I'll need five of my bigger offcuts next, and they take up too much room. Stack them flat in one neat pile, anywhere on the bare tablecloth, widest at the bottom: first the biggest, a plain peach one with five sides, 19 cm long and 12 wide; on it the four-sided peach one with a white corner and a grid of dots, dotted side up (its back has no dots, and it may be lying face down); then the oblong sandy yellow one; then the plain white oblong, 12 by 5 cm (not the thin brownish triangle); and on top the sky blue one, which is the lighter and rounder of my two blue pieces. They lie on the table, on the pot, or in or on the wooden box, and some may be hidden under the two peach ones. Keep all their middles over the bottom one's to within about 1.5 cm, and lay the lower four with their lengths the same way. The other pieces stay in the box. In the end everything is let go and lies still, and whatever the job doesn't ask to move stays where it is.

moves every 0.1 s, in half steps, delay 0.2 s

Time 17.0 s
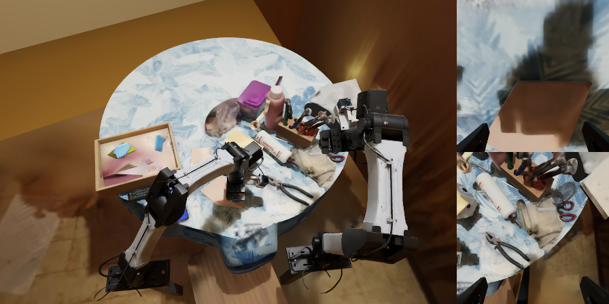C557 R577665363499590544600499505094 L499726354501600501502501400094

L459446552506442492500
L459448554508442492500
L459452556508442492500
L461452556508442492500
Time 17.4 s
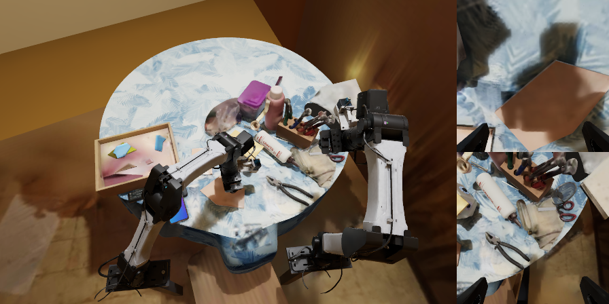C557 R577665363499590544600499505094 L493723361501600502529501404094

L461454558508442492500
L459462558506442494500
L457474556506442494500
L455484554504442496500
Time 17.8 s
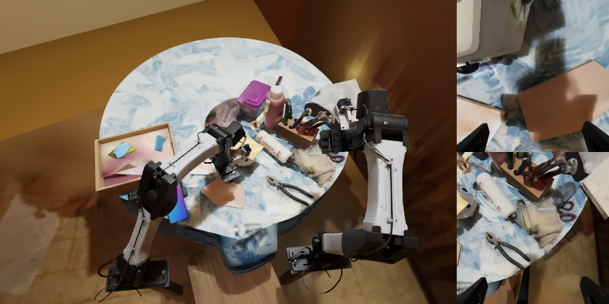C557 R577665363499590544600499505094 L488719369503600505554502416094

L453498552502442498500
L455500556502442498500
L455504558504442498500
L453506556504442498500
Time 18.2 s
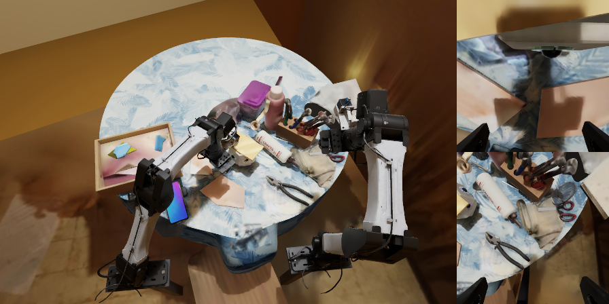C557 R577665363499590544600499505094 L482718377504600507575501433094

L453508554504442498500
L455508558504442498500
L455510560504442498500
L455514558504442498500
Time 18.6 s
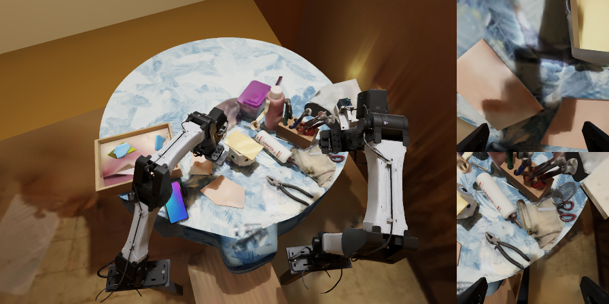C557 R577665363499590544600499505094 L476719382503600507588501453094

L462510538504458500500
L466510532504462500500
L472508533504464500500
L474512535504466500500
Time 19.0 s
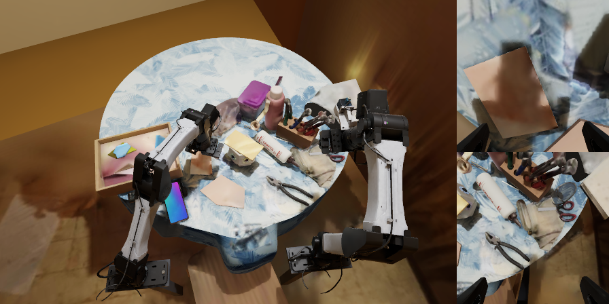C557 R577665363499590544600499505094 L471722389502600508597500477094

L474512535504470500500
L475512529504474500500
L479508525506476500500
L481508525508478500500
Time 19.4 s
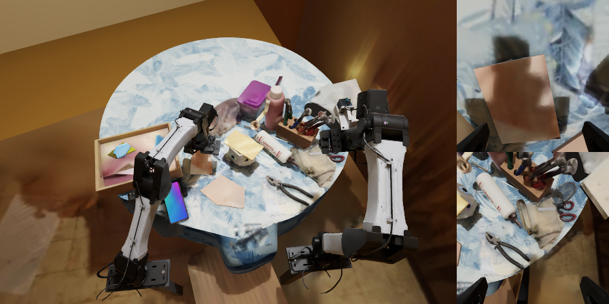C557 R577665363499590544600499505094 L468725392502600507600499490094

L481512525506478500500
L479516523504478502500
L479514521504480502500
L481512517504486502500
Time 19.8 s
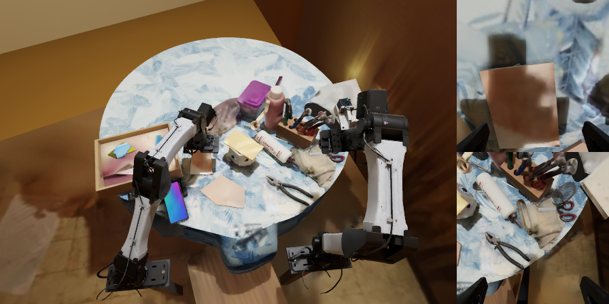C557 R577665363499590544600499505094 L468725394502600509600498498094

L483508515504490502500
L483506513504492502500
L483504511504494504500
L483504511502494504500
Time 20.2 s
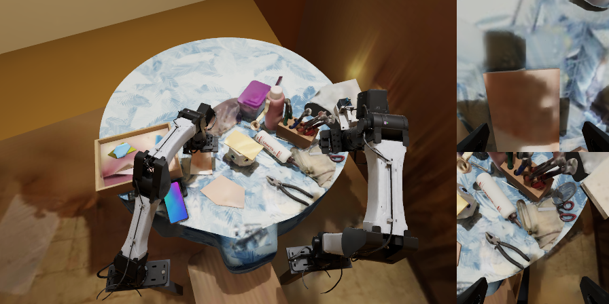C557 R577665363499590544600499505094 L467727395502600509600498502094

L483502511502496504500
L485502511502496502500
L485502511502496502500
L485502511502496502500
L485500511502496502500
L485500511502496502500
L488500509
L490500509
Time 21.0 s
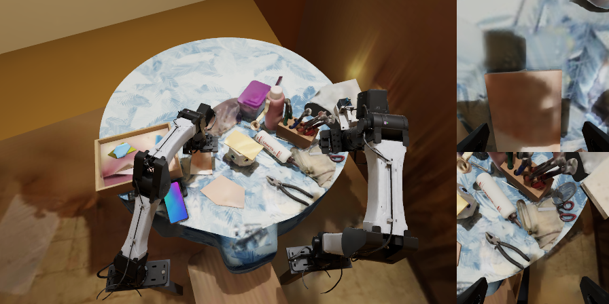C557 R577665363499590544600499505094 L467727395502600509600498503094

L492498508
L492498508
L492498508
L492498508
L492498510
L492498508
L492498508
L492498508
L492498508
L492498508
L494498508
L494498508
L494498508
L492510508
L490520509504496502500
L488528509
L490532505
L494524506
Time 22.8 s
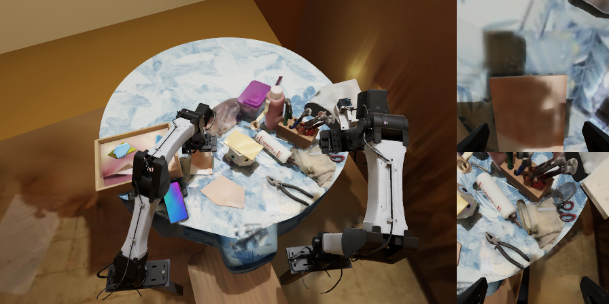C557 R577665363499590544600499505094 L465729396501600510600499505094

L496520508
L496516504
L496516504
L496518502
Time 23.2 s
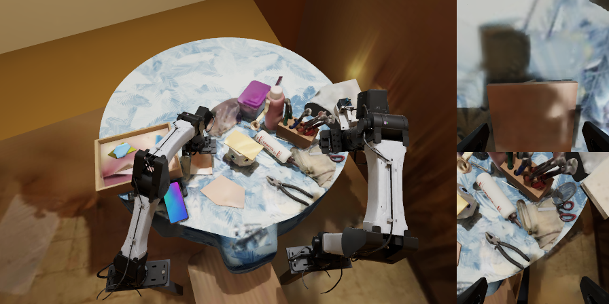C557 R577665363499590544600499505094 L465732396501599510600499505094

L496516504
L494514500
L496508502
L494508500
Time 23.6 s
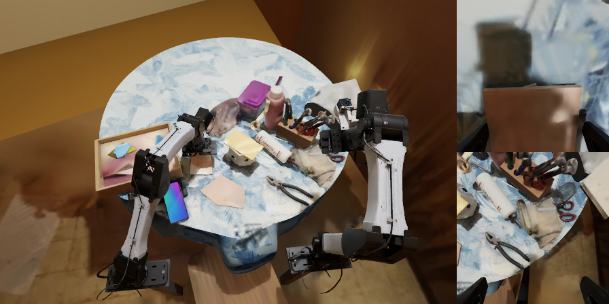C557 R577665363499590544600499505094 L465734396501599511600498505094

L494506500
L494506500
L494506500
L494506500
L494506500
L494506500
L494506500
L494506498
L496504498
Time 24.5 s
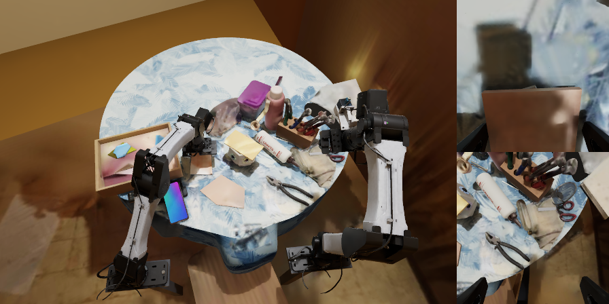C557 R577665363499590544600499505094 L465734397501599511600499505094

hold
hold
hold
hold
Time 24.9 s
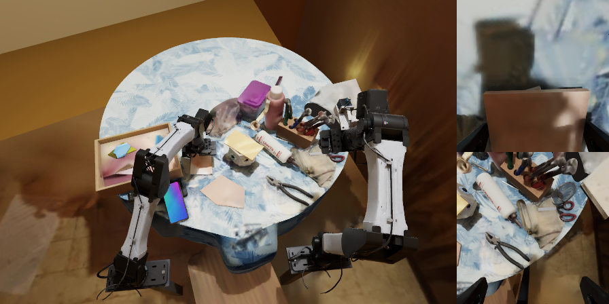C557 R577665363499590544600499505094 L464735396500599511600499505094

hold
L500498500500500500460
L500498500500500500460
L500498500500500500460
L500498500500500500460
L500496500500500500460
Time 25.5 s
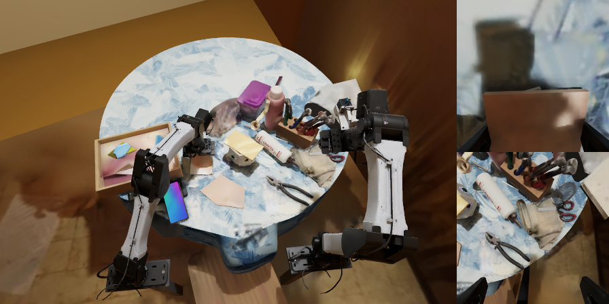C557 R577665363499590544600499505094 L464735396500599511600499506086

R478502503497502512500 L500476500506504498490
R454506504497504524500 L502454498510508497490
R426508506492506538500 L502436496522516491490
R410512508490508548500 L506420494535524488490
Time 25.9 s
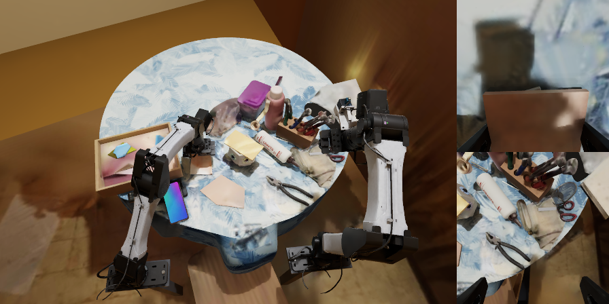C557 R576665363498590544600500505094 L464735396500599511600499506086

R404516507483510553500 L512406499545530482490
R402516507481512555500 L521392513555534477490
R400514507477514555500 L531388522561536473490
R398514507475514553500 L535394520561538473490
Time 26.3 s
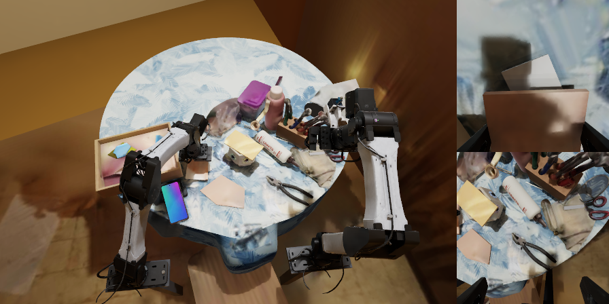C557 R563666364481589541598520502094 L461732389503599517600498497086

R399512509471514553500 L535398516561538473490
R399512509469512551500 L535398514561538473490
R401512509467512550500 L536396510561540473490
R402510507466512548500 L536390510562540471490
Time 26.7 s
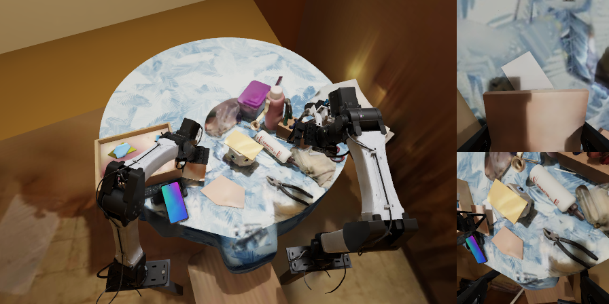C557 R547668365459586530589545492094 L462723386516591537597491479086

R402508507462512546500 L536388510564540471490
R402506507460510544500 L536386508564540471490
R402506507458510542500 L536386504566540471490
R404502507458508542500 L534384500566542471490
